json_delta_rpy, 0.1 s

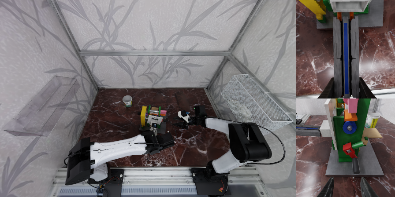R 306 -133 110, 16 93 -34, 99 -17 0, 44. L 154 42 126, 37 2 -93, -18 -98 -9, 36. Camera -51 61 800, 64 -1 -77, -1 -100 0

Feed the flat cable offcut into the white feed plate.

{"left": {"grip": 0.26}}
